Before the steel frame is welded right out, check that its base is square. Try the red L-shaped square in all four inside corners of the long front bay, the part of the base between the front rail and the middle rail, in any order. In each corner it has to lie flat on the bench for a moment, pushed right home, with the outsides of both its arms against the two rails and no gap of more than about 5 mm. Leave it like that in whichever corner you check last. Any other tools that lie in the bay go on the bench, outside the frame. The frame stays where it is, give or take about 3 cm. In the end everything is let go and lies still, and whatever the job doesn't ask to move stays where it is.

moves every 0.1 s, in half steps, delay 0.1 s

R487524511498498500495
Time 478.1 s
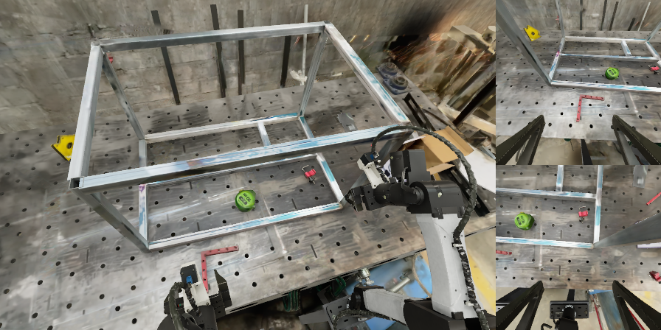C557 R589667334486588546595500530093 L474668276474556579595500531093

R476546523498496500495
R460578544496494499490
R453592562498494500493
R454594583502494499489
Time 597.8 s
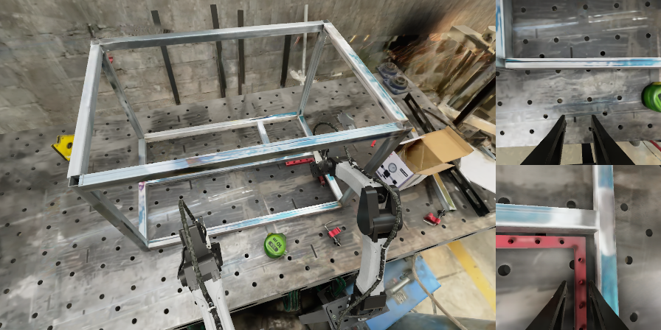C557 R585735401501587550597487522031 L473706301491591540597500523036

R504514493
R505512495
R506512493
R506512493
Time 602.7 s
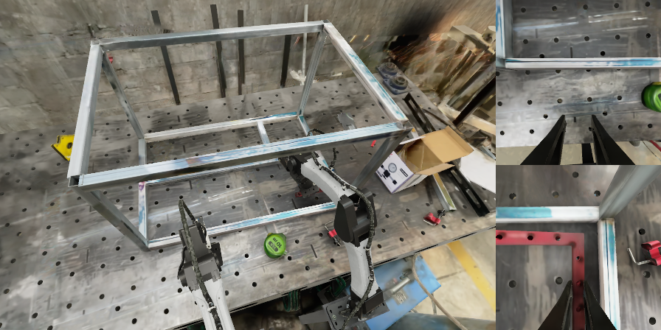C557 R573724366549587509521498402016 L473706301491591540597500523036

hold
R507520496
R514538493
R517548492
R512538501505498503490
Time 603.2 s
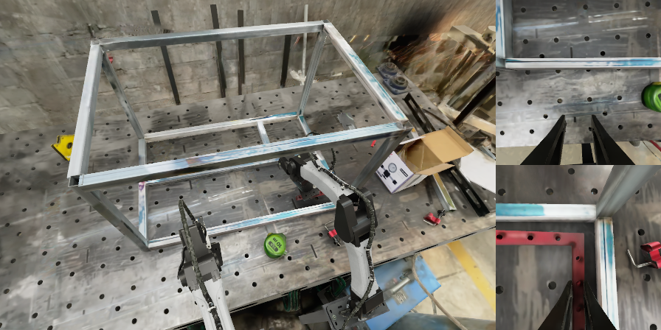C557 R575730363551586506521494403016 L473706301491591540597500523036

R507522512509496506490
R504512517511498507490
R499508518511498507490
R498508516509498504490
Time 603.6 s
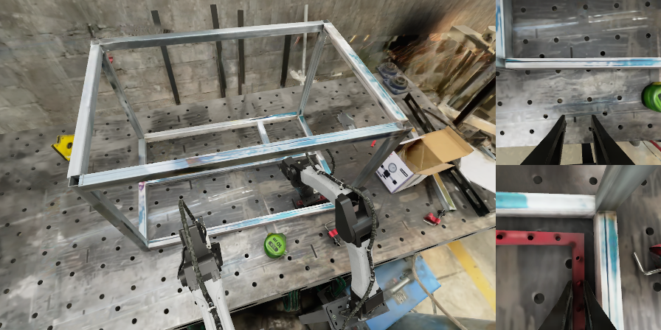C557 R576735363550586507522495402016 L473706301491591540597500523036

R499510512507498504490
R499510510505498503490
R502512509
R502512509
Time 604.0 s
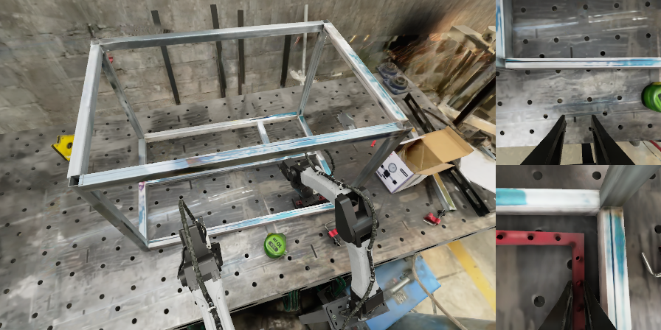C557 R576736363550586508522497402016 L473706301491591540597500523036

R502512509
R500512506
R500512506
R502512507
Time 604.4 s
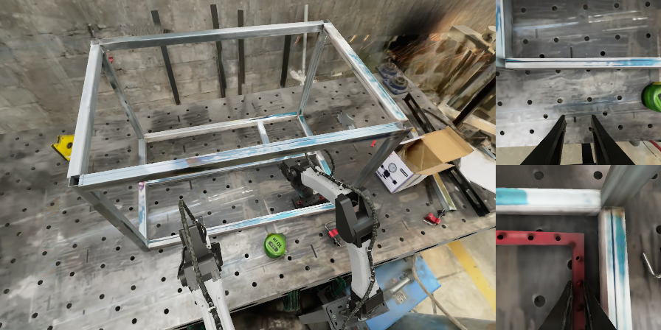C557 R576736363550586509522497403016 L473706301491591540597500523036

R500510506
R500510506
R500510506
R501508504
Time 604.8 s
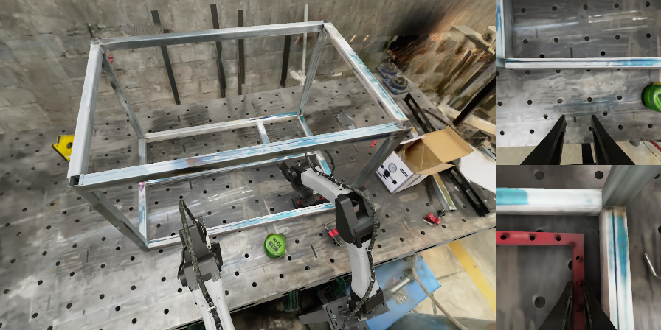C557 R576737364550586510523498403016 L473706301491591540597500523036

R500508502
R498508501
R496508499
R496508499
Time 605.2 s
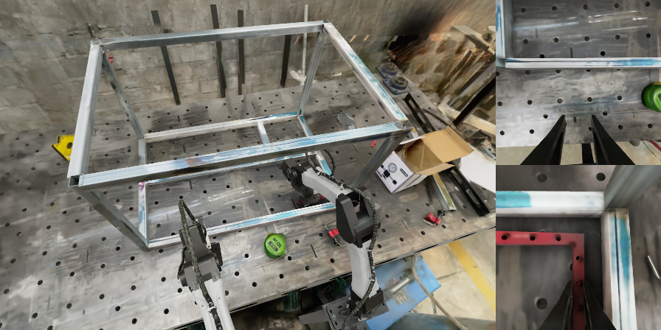C557 R577737364550586511523499403016 L473706301491591540597500523036

R496508499
R497502497499500504514
R496498499499500504512
R497482497497500503511
R496464493
R496444493494496500500
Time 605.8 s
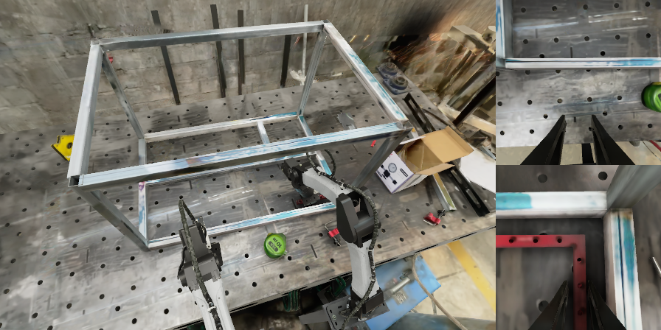C557 R577737365549586512522501402028 L473706301491591540597500523036

R496428493492492500500
R502434492480476497500
R508444492469462492500
R516462494458446487496
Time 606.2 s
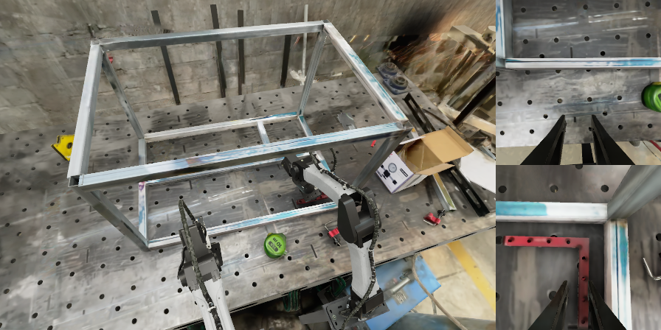C557 R577730367549586512529497404028 L473706301491591540597500523036

R519476497448436485500
R523490498443428481495
R523502500439424479500
R525510498436420476500
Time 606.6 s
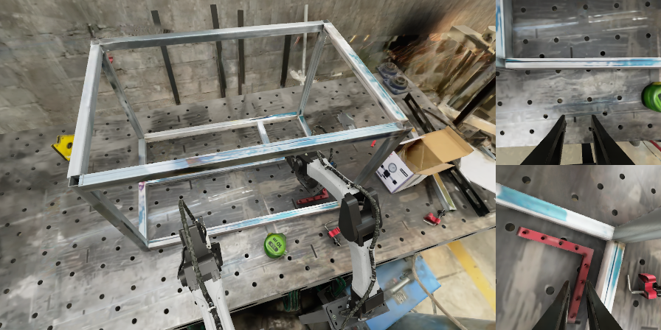C557 R579727369549586511552481417023 L473706301491591540597500523036

R525510500436420476500
R524506504438420476495
R525502506439420479495
R525504506439420479495
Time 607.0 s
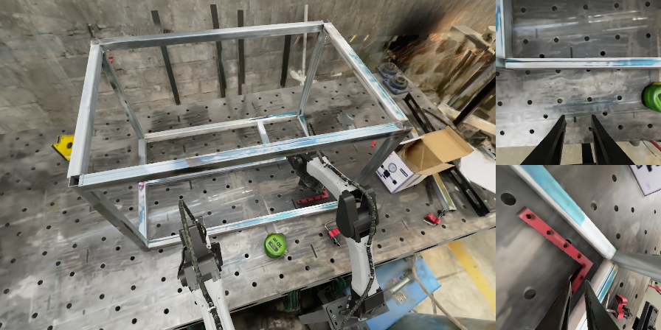C557 R582729371554584508575458449019 L473706301491591540597500523036

R525504508439418479500
R521506507443424480500
R516506508447430480500
R510504509459446483500
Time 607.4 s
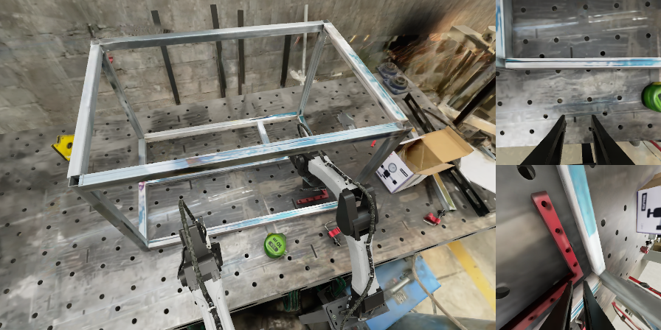C557 R586729373557581508582443491015 L473706301491591540597500523036

R506504508468458488500
R503502505478472490500
R501502502485482494500
R500504502491490496500
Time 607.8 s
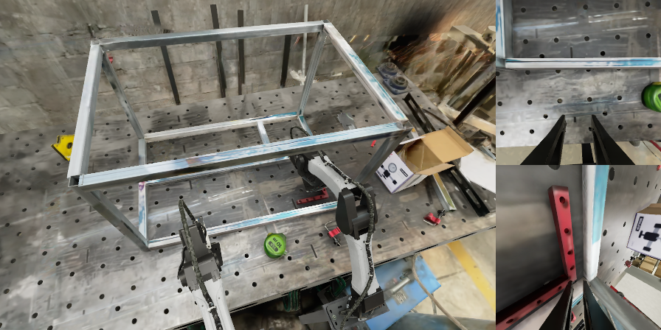C557 R588729374560580509578439515015 L473706301491591540597500523036

R498504501493494496500
R498504500495496497500
R498504500494498499500
R499504498494498499500
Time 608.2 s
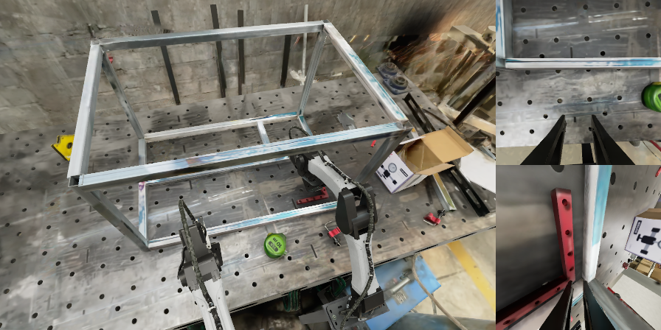C557 R588729374560579509578439517015 L473706301491591540597500523036

R499502496
R500500494
R500500494
hold
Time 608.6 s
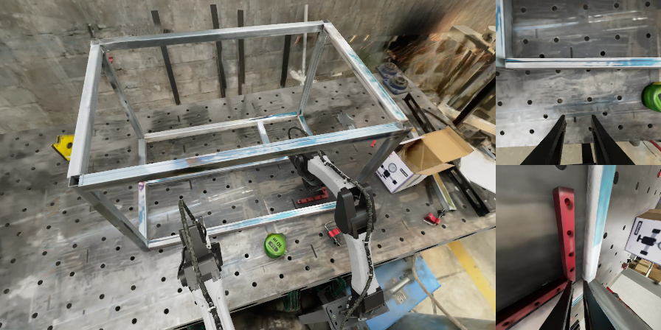C557 R588730374561579508577439519015 L473706301491591540597500523036

hold
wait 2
R498514500500502500500
R496526501
R496536501500504500500
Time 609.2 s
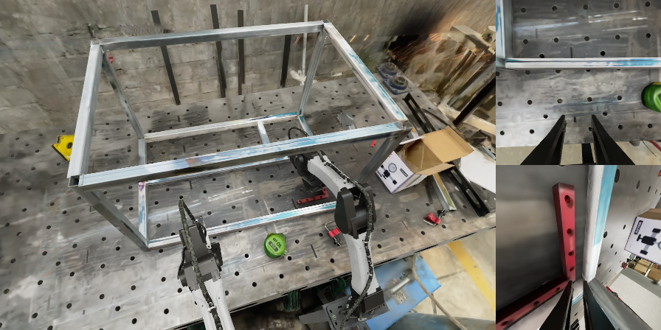C557 R588730374561579507577439519015 L473706301491591540597500523036

R496542501
R495542503504504501500
R496542501506504501500
R496534501504504501500
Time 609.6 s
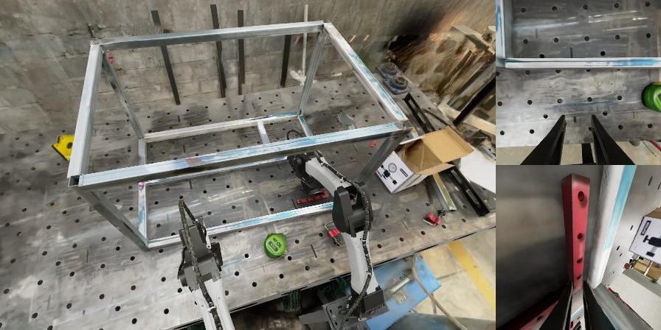C557 R588735374561579506577439519015 L473706301491591540597500523036

R496524501
R504516491
R511514480501502502500
R520516470499502504500
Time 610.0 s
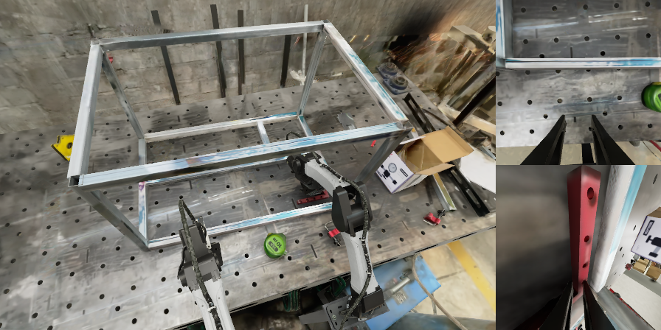C557 R589737373563577506575437519015 L473706301491591540597500523036

R518514463496502507500
R518514461495502511500
R519514459495502513500
R520514460493502513500
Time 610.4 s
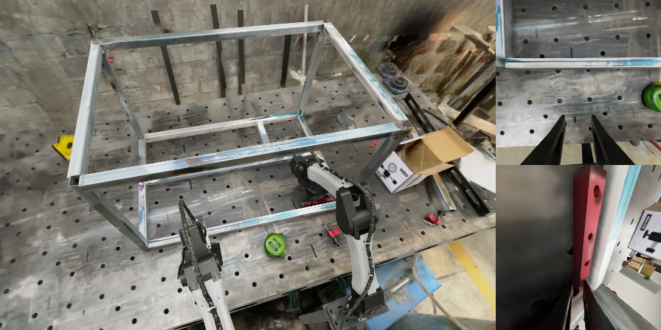C557 R593737369566575507573434520015 L473706301491591540597500523036

R520514462493502513500
R524514469493502513500
R534512465487504511500
R536514457482504508500
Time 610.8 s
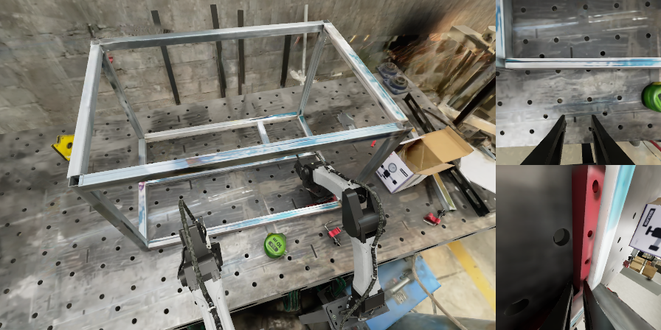C557 R596737367564576508574436520015 L473706301491591540597500523036

R534518449476504504500
R532518454479504501500
R534518463482506499500
R537518468486506499500
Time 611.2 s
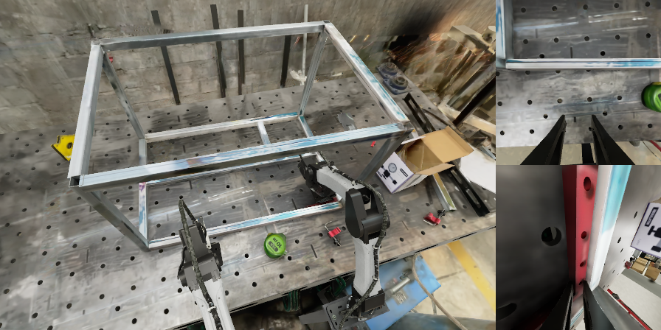C557 R598737366563577507575437520015 L473706301491591540597500523036

R537516468486506497500
R534518463484506498500
R530518456480506499500
R527518451478506498500
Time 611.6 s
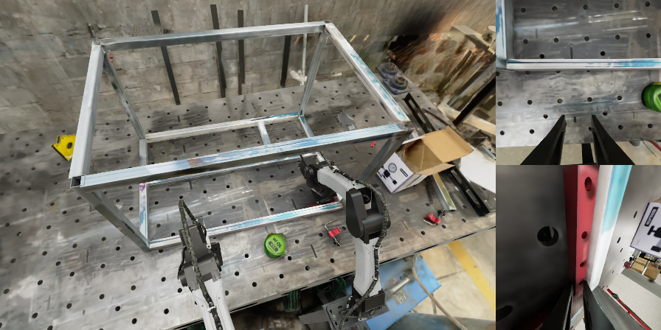C557 R599737366563577507575437520015 L473706301491591540597500523036

R526518447475506500500
R526518445475506500500
R526518445475506500500
R526518445475506500500
R526518445475506500500
R526518445475506500500
R526518445475506500500
R526518445475506500500
R526518445475506500500
R526518447475506500500
R526518445475506500500
R526518445475506500500
R526518445475506500500
R526518445475506500500
R519514455481504501500
R515510467487504503500
R507504481495502505500
R499498496502502507500
R488484497502500509500
R475470500504500509500
R452446492511496523509
R433424487518492535509
R407402477529486555523
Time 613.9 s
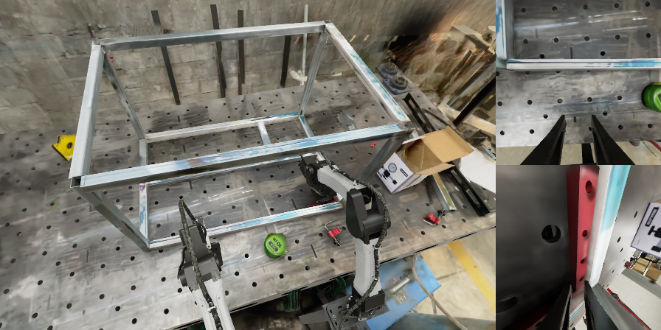C557 R596735366561579508577439520021 L473706301491591540597500523036

R394388469536480569518
R394400471535480573522
R398414480534480570513
R412444490525482558512
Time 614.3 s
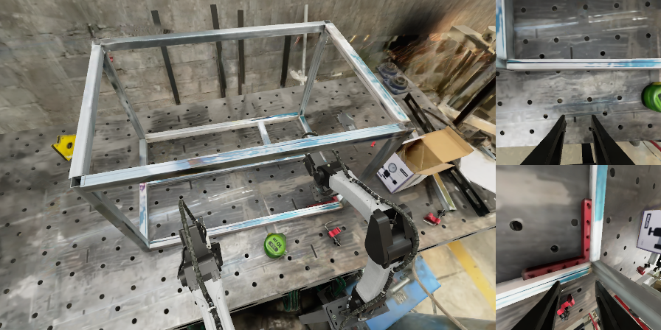C557 R584718360536590524589459518050 L473706301491591540597500523036

R425462494519484546506
R447478499513488532500
R462484503511492523500
R472486505510494517500
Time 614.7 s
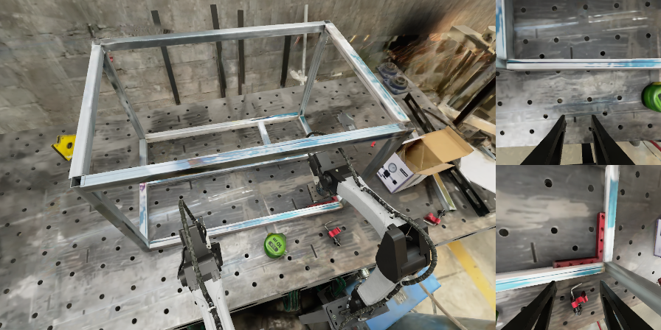C557 R577713359518593531594474521059 L473706301491591540597500523036

R478484505511494513500
R480484505510496511500
R483482504510496511500
R484482506510496509500
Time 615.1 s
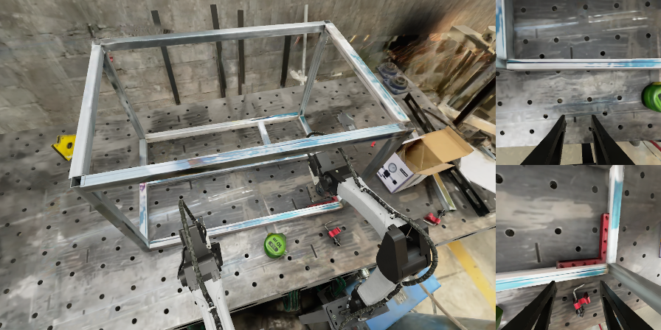C557 R575714359515593532595477522059 L473706301491591540597500523036

R489488503507498506500
R493496502
hold
R500504500
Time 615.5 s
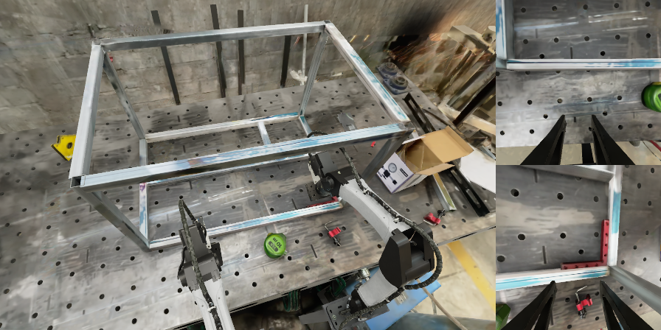C557 R573711359512593536595479522059 L473706301491591540597500523036

R502504500
R502504500
R502504499
R502504499
R502504500
R502504500
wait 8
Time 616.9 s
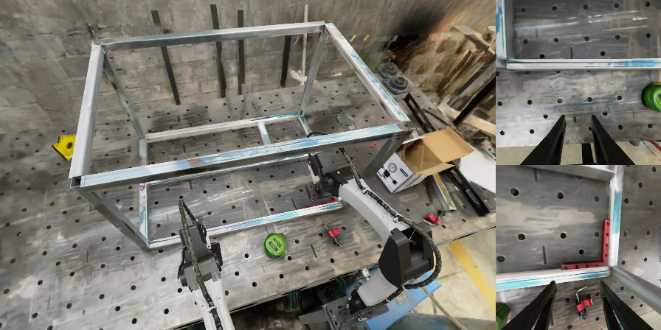C557 R573712359512593536595480522059 L473706301491591540597500523036

hold
hold
hold
hold
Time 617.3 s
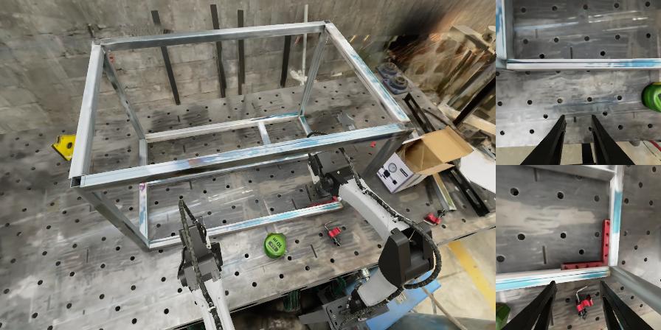C557 R573712359512593536595480522059 L473706301491591540597500523036

hold
hold
hold
hold
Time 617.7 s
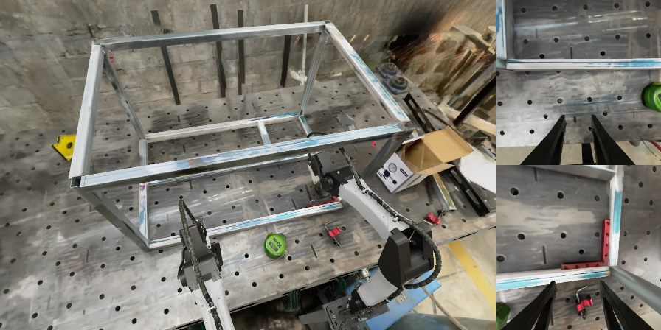C557 R573712359512593536595479522059 L473706301491591540597500523036

hold
hold
hold
hold
